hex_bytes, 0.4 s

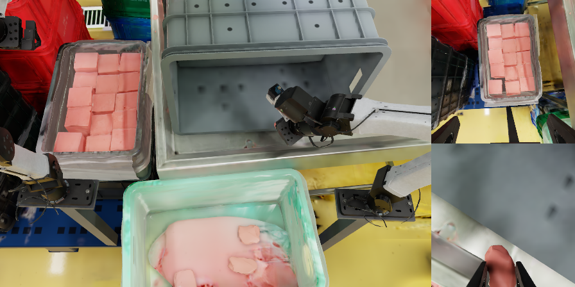R 201 861 492, -23 86 45, 80 -10 60, 31. L -459 662 602, 0 88 48, 100 1 -3, 95. Camera 938, 1 89 45, 100 -2 0

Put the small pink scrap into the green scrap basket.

7186037328BE7B26BBBFF800800800800800800000
